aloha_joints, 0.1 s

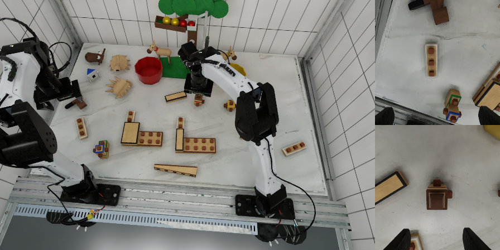R joints 35 128 115 -66 9 42, 410 -51 104, 24 -2 -97, -13 -99 -1, 56. L joints 22 89 82 -78 0 -5, 269 411 182, 6 4 -100, 46 -89 0, 92. Camera -147 -41 847, 48 3 -88, 7 -100 1
[0.392, 1.561, 1.432, -1.358, 0.001, -0.093, 1.00, 0.614, 2.230, 2.007, -1.150, 0.165, 0.728, 0.61]

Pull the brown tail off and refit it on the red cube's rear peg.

[0.392, 1.561, 1.432, -1.358, 0.001, -0.093, 1.00, 0.615, 2.244, 2.020, -1.149, 0.184, 0.735, 0.60]
